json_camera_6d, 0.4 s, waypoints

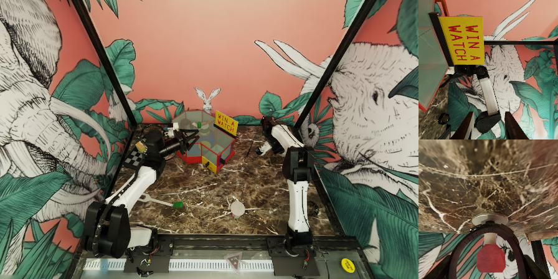R 410 50 1013, 54 42 73, -26 -74 62, 70. L -57 -20 735, 84 -41 36, 1 -65 -76, 32. Camera 874, 1 -65 -76
{"right": {"position": [0.410, 0.050, 1.013], "rotation": [-0.805, 0.518, 0.290, -0.256, -0.743, 0.618], "gripper": 0.070}, "left": {"position": [-0.057, -0.020, 0.735], "rotation": [-0.543, -0.643, 0.540, 0.010, -0.648, -0.761], "gripper": 0.032}}

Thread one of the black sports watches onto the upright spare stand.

{"right": {"position": [0.423, 0.043, 1.020], "rotation": [-0.837, 0.488, 0.248, -0.249, -0.743, 0.621], "gripper": 0.060}, "left": {"position": [-0.057, -0.020, 0.736], "rotation": [-0.543, -0.643, 0.541, 0.011, -0.649, -0.761], "gripper": 0.033}}
